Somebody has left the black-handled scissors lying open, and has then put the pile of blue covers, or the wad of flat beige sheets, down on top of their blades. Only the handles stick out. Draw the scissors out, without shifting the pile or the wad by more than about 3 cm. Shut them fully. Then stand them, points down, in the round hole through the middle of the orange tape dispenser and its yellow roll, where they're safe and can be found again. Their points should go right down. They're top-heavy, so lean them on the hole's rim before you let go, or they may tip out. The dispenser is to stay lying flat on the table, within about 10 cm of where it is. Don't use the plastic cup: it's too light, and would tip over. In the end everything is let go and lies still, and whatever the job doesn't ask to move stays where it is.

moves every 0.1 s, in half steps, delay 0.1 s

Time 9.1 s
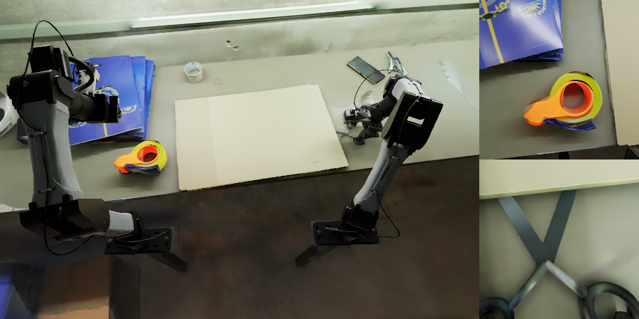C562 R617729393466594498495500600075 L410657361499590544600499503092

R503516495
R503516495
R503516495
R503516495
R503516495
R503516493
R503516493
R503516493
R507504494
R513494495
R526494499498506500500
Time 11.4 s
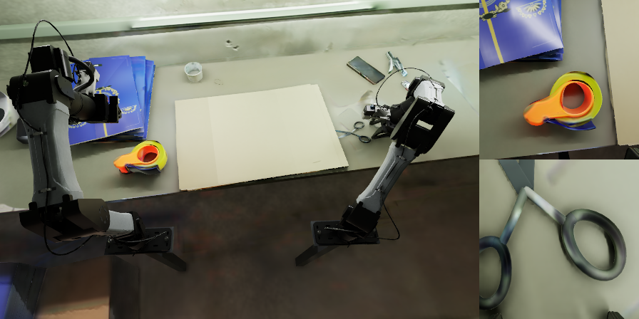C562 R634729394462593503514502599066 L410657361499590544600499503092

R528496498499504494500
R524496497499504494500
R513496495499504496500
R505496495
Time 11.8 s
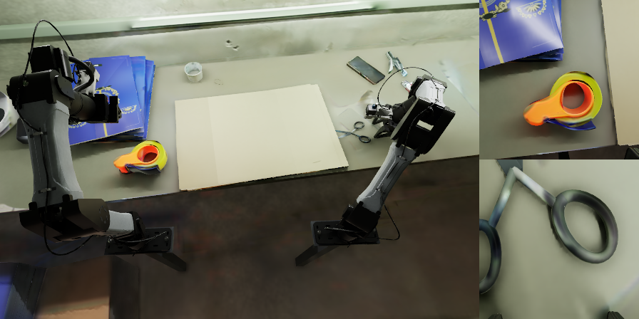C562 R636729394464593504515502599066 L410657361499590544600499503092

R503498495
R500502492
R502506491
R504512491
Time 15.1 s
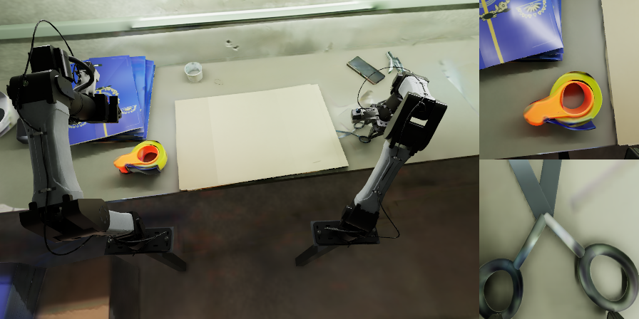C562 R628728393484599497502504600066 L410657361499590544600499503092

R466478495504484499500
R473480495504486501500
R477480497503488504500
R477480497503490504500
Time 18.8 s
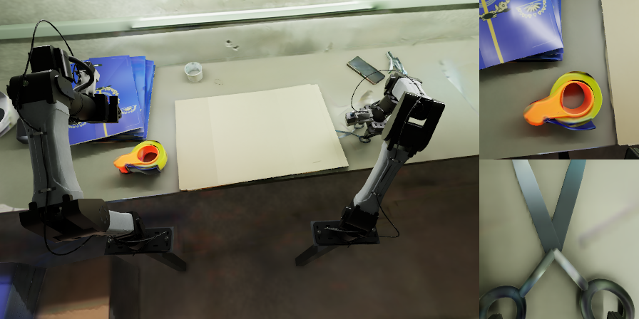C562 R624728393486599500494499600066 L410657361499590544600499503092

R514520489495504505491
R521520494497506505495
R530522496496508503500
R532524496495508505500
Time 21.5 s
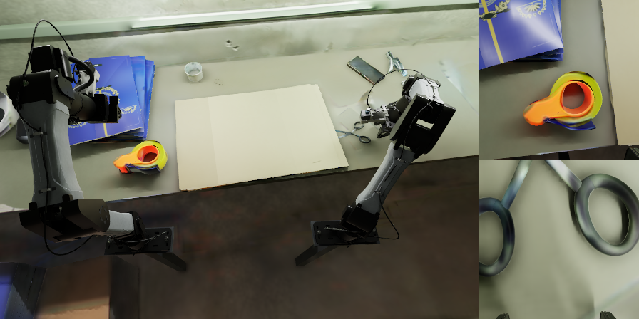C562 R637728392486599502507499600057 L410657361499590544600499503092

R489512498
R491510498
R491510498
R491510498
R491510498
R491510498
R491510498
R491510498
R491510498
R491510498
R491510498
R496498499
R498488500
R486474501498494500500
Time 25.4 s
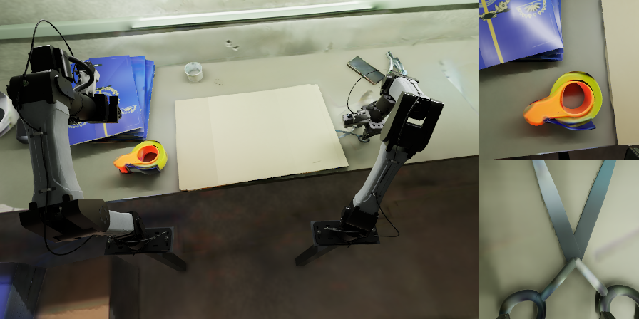C562 R622726390489599497491502600057 L410657361499590544600499503092

R509496502
R509496502
R507496503
R507498503
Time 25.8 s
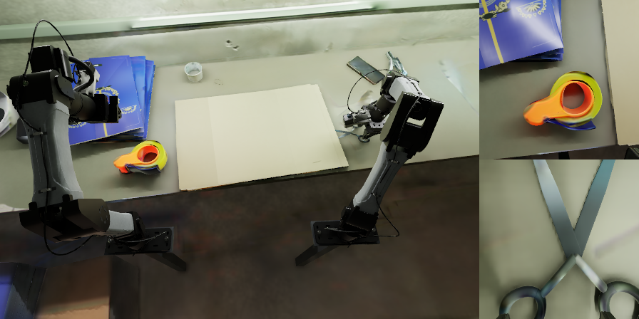C562 R622726390490599497491502600057 L410657361499590544600499503092

R505498503
hold
hold
hold
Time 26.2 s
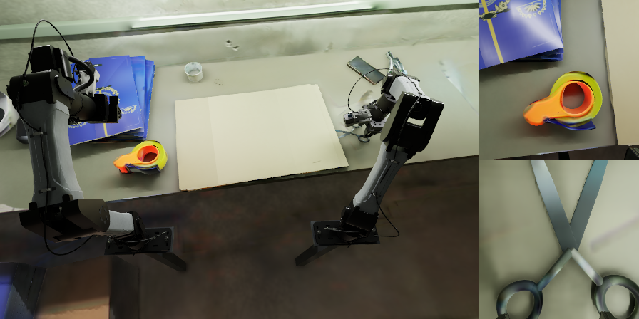C562 R623725391491600498491502600057 L410657361499590544600499503092

hold
R498504502500500500507
R495506505500500500507
R495512505
R495518503
R495524503
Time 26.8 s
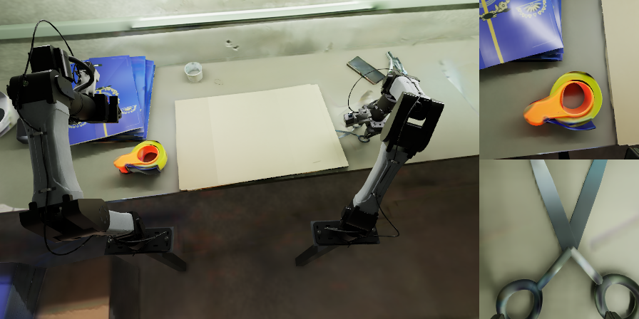C562 R623725391491600498491501600063 L410657361499590544600499503092

R493530497
R493528493495500503500
R489534488493500504500
R487540486491500504500
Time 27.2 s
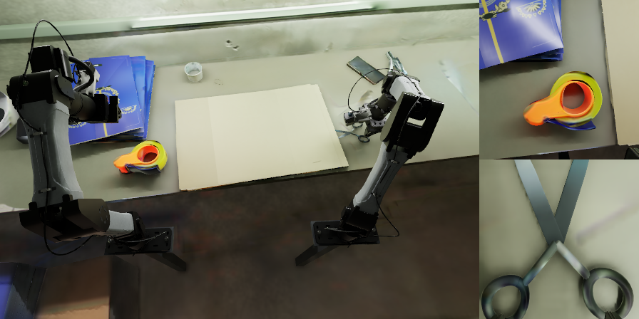C562 R624725393493600501491498600063 L410657361499590544600499503092

R487540484491500504500
R486544482489500504500
R486548480489500504500
R486546480489500504500
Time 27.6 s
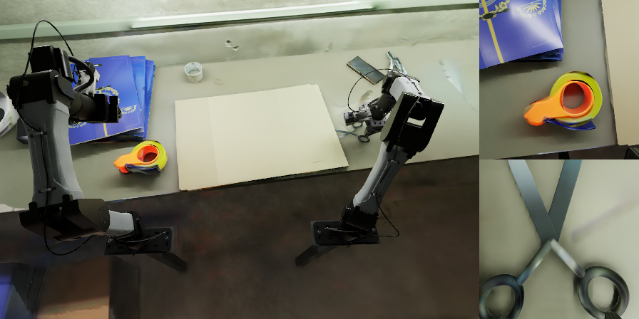C562 R624726394493600503491497600063 L410657361499590544600499503092

R485544477487500507500
R485542478487500507500
R483542479487500507500
R483542479487500505500
R485542478487500505500
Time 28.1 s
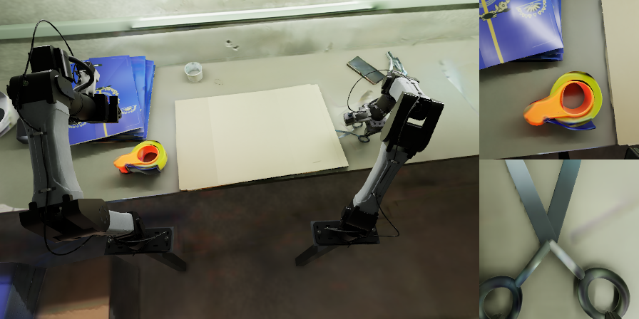C562 R624727394493600503491497600063 L410657361499590544600499503092

R488538482489500504500
R493528487493500504500
R493526487493500504500
R493526487493500504500
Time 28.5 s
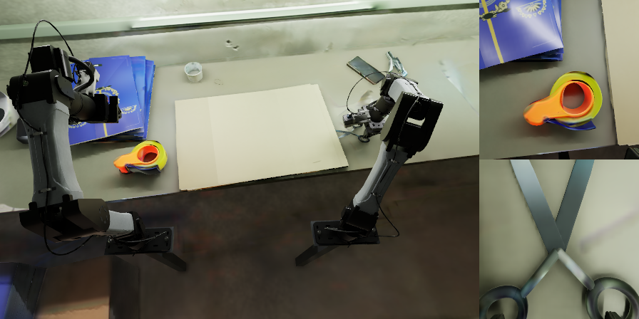C562 R624728393492600501491498600063 L410657361499590544600499503092

R495522487493500504500
R496516489492500502500
R496516489492500502500
R496516489494500501500
R496516491494500501500
R496516489494500501500
R496516489494500501500
R496516489492500502500
R495516487492500502500
R496516491494500501500
R496516489494500501500
R502516487494502501500
R505516485492502502500
R511516482492504502500
R517516482494506501500
R526516478494508501500
R537516472494512501500
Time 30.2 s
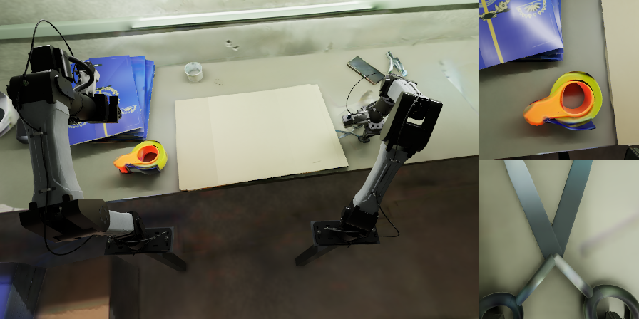C562 R624729393492600501492498600063 L410657361499590544600499503092

R545516469494514501500
R554516463491514498500
R554518463489512494500
R559518459488512490500
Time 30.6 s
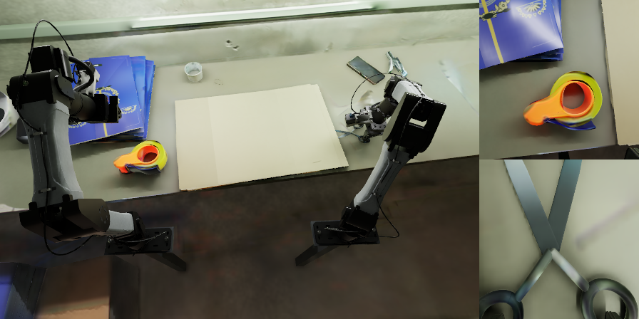C562 R624729393485599505497495600063 L410657361499590544600499503092

R563518461487512488500
R567518458487512486500
R567518458487510484500
R565518458484510483500
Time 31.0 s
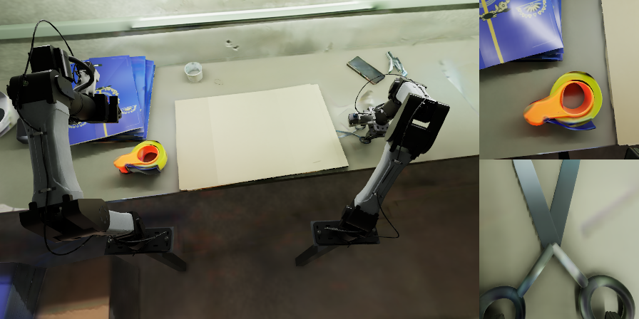C562 R626729391482598505501495600063 L410657361499590544600499503092

R565518458484510483500
R571520457486512480500
R569518459486510480500
R565518460484508481500
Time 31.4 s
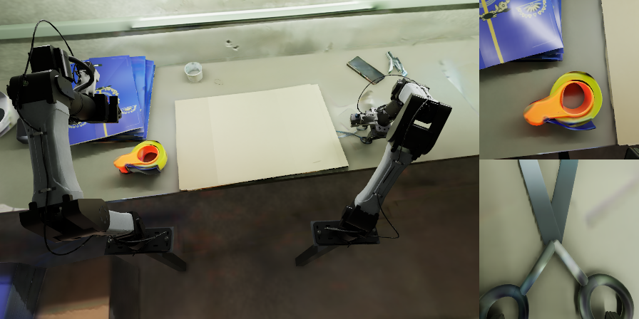C562 R627729391481598506502495600063 L410657361499590544600499503092

R563520461483508479500
R563520461483508479500
R564518463483506479500
R564518463483506479500
R562518463485506478500
R562518465485506478500
R562518463483506479500
R562518463485506478500
R562518463485506478500
R560518463485506478500
R560518463485506478500
R560518463485506478500
R560518463485506478500
R560518463485504478500
R560518463485504478500
R560518463485504478500
R560518463485504478500
R560518463485504478500
R500500500500500500500
hold
R504500499
R505502497
R505504497491502487500
R505508495485504478500
R511510494485506475500
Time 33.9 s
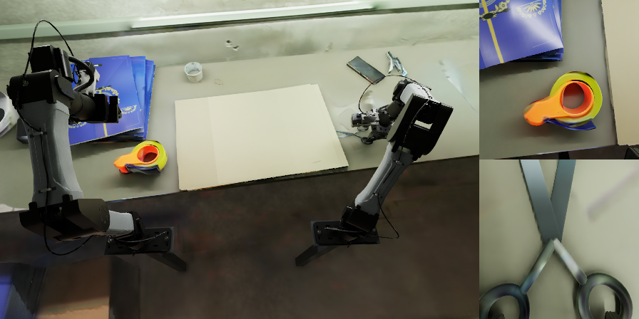C562 R628729390482598505504496600063 L410657361499590544600499503092

R513512493489506476500
R516510491492504481500
R522508489493504485500
R528508488493504485494
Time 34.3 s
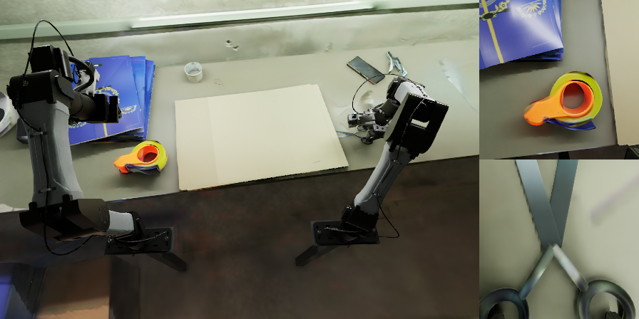C562 R627729390490599501504499600063 L410657361499590544600499503092

R534508487493502483494
R544506487492502481490
R552506485492502481493
R550506486492502481500
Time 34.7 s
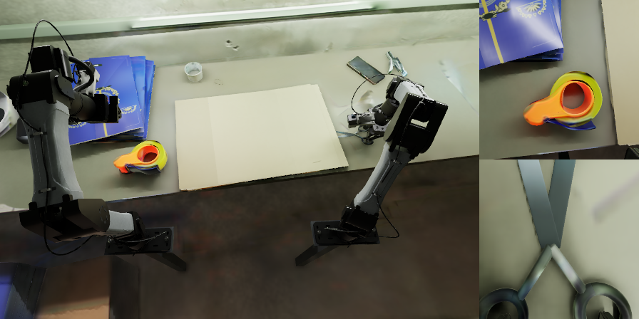C562 R628729390492600500504500600054 L410657361499590544600499503092

R554506485490502482500
R560504482490502482500
R564504483492502481500
R568504482492504481500
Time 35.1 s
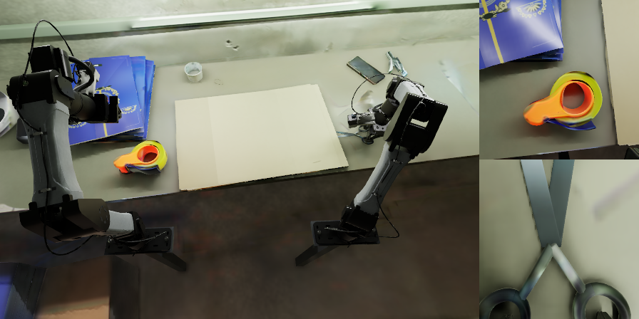C562 R628729390492600500504501600053 L410657361499590544600499503092

R571504479493504483500
R573504479493504485500
R575502479495506487500
R574502481495506487500
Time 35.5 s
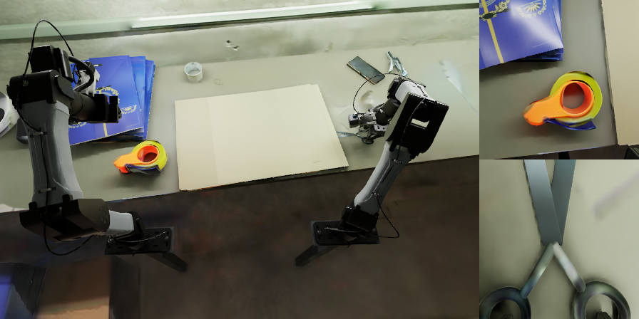C562 R628729390489599500503500600052 L410657361499590544600499503092

R574500481497504486500
R562500483497502486500
R551502488495500487500
R500500500500500500500
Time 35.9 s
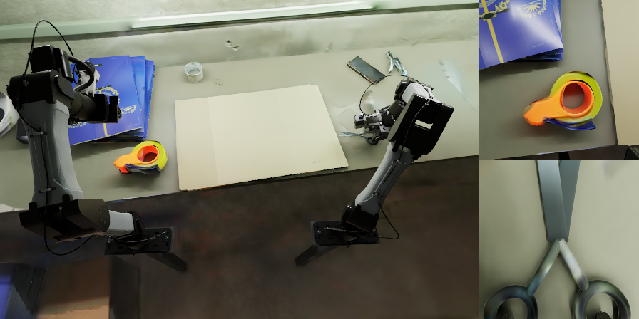C562 R633729389488599501506500600052 L410657361499590544600499503092

R500500500
hold
R504500497
R497496496498500500500
R491494494496500503500
R489492494
R493492493
R494490493
R494492493
R494492493
R494496493
R494500493
R494506493
R494510493
R494510493
R494510493
R494510493
R494510493
R494510493
R494510493
R494510493
R494510493
R494510493
R494510493
R494510493
R494510493
R494510493
R490494492497500507500
R488480490498500509500
R488478492500500508500
R493478504
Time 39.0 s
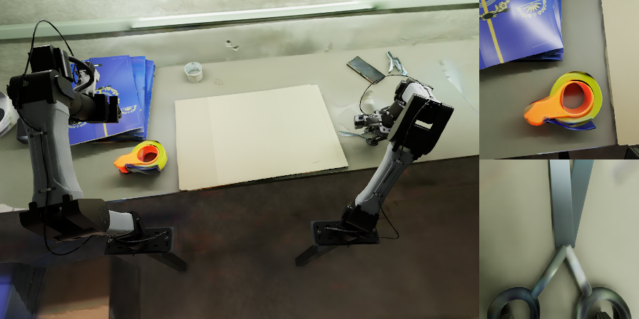C562 R632729387486599498506503600052 L410657361499590544600499503092

R496482511506500501500
R498486513506500501500
R498492511506500501500
R500498510506500501500
R500500510506500501500
R497504507
R497510507
R497514507
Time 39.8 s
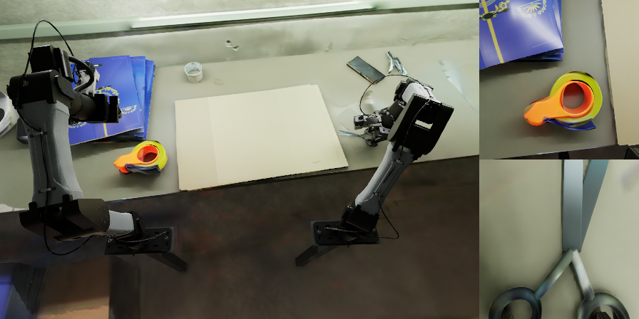C562 R631729386486599497506504600052 L410657361499590544600499503092

R497516507
R497516507
R497516507
R499516506
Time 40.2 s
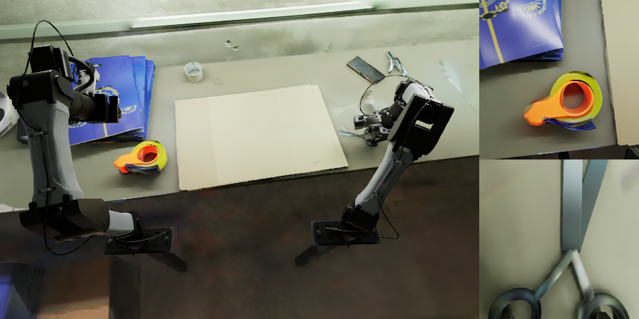C562 R631729386485599498507503600052 L410657361499590544600499503092

R499516506
R499516506
R499516506
R499516506
R499514506
R499516506
R499516506
R499516506
R499516506
R499516506
R499516504502514502500
R498516502504528501500
R496514503502524502500
R496514503500516502500
R498514502500508502460
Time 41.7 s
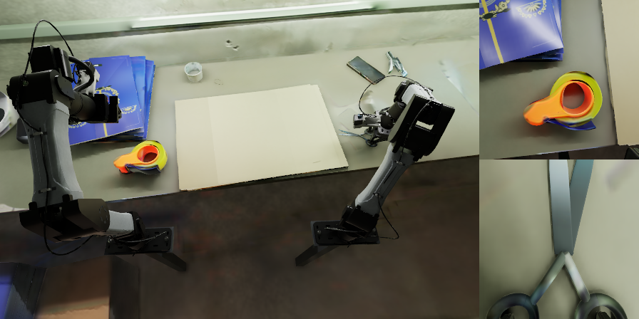C562 R631729386485599501516502599052 L410657361499590544600499503092

R500514502500506500460
R499512496498504500469
R501512494498502500476
R499512494498502500476
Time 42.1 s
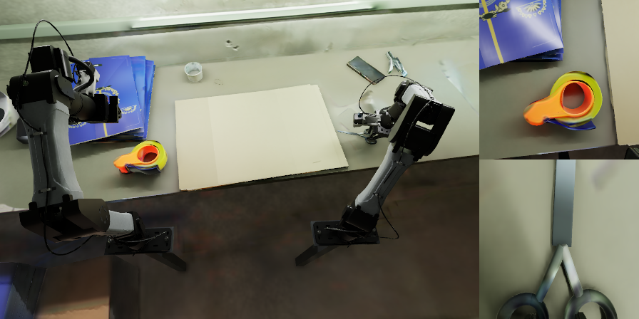C562 R631729387485599502517500599025 L410657361499590544600499503092

R499512494498502500476
R499512494
R499512494
R497512495
R499512494
R499512494
R499512494
R499512494
R499512494
R497512495
R497512495
R499512494
R499512494
R499512494
R505504495496504503504
R511494494495508505500
R518482498498514509500
R524468497500518510500
